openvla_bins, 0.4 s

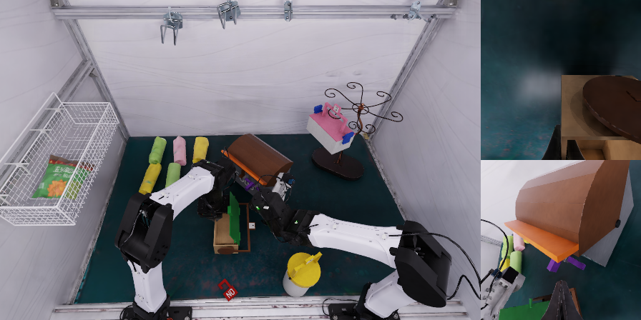R 66 109 835, -21 -34 92, 77 52 37, 0. L -85 200 881, 0 68 73, 100 -1 1, 3. Camera 875, 0 -65 -76

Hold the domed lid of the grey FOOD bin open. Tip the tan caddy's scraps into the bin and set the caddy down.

128 128 128 128 128 128 0 128 139 140 127 129 127 0
